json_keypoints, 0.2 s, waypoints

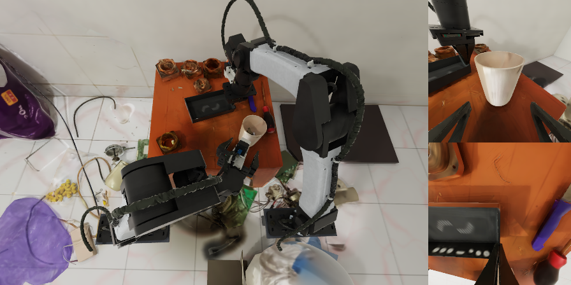R 413 -73 49, 6 10 -99, 28 -96 -8, 3. L 234 -92 52, 83 -51 -24, -52 -85 1, 93. Camera 21 24 641, 37 -3 -93, -3 -100 2
{"right": {"points": [405.6, -85.2, 168.4, 409.9, -62.2, 50.1, 416.1, -84.1, 48.3]}, "left": {"points": [134.4, -30.8, 79.8, 204.1, -140.2, 52.0, 263.2, -44.0, 51.1]}}

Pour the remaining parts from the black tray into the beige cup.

{"right": {"points": [399.9, -88.3, 143.6, 394.5, -69.4, 24.7, 399.7, -88.7, 23.1]}, "left": {"points": [128.9, -23.6, 88.4, 199.3, -133.2, 63.4, 258.1, -36.8, 61.3]}}
